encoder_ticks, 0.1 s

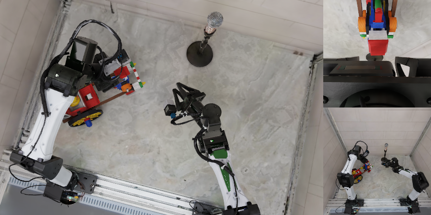R joints 25 99 63 18 -24 -58, 435 -24 217, 61 74 -29, -63 23 -74, 29. L joints -7 108 114 -70 20 36, 429 195 259, 36 -39 -85, 75 66 1, 64. Camera 236 -15 1139, 13 3 -99, 24 -97 0
2330,3178,2759,2258,1773,1384,29,1973,3272,3345,1247,2275,2460,64

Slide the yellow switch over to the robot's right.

2330,3178,2759,2258,1773,1384,29,1975,3298,3355,1236,2278,2461,64
